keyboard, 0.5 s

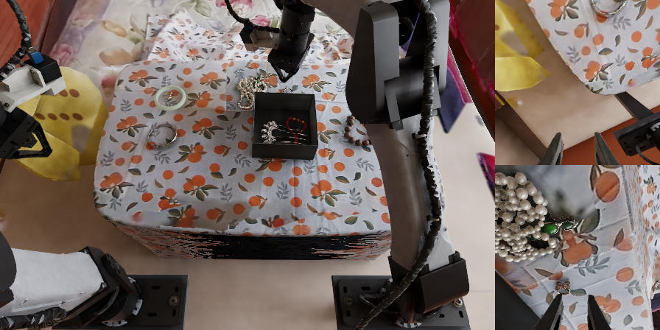R 91 522 515, -1 100 10, 45 -8 89, 25. L -327 403 245, 9 99 13, 86 -1 -51, 32. Camera 565, 0 88 47, 100 0 0

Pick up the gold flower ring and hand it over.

R> a1 r2 w2 L> x1
